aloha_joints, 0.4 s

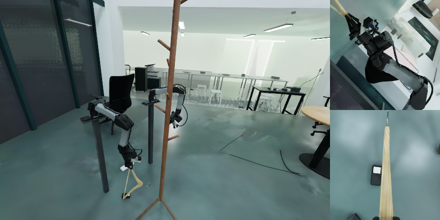R joints 23 198 93 27 -9 -32, 282 -158 430, 13 23 -96, 83 -55 -2, 12. L joints 32 166 71 -37 65 1, 270 298 703, 24 -92 -32, 71 -6 70, 59. Camera 1148 -680 1417, -63 67 -38, 71 70 5
[0.559, 2.891, 1.247, -0.641, 1.129, 0.020, 0.64, 0.406, 3.449, 1.624, 0.475, -0.161, -0.561, 0.13]

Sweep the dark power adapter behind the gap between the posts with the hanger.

[0.559, 2.891, 1.247, -0.641, 1.129, 0.020, 0.65, 0.403, 3.454, 1.623, 0.495, -0.181, -0.564, 0.00]
